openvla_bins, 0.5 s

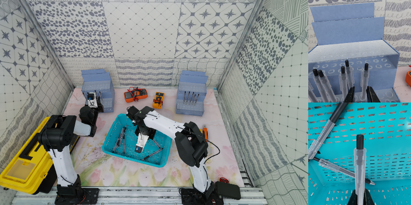R -40 196 874, 5 55 83, -94 -26 23, 8. L -366 -26 987, -3 -76 65, 100 2 7, 18. Camera 888, 1 -63 -78

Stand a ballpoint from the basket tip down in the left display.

128 121 120 128 129 130 0 127 128 126 126 127 129 48
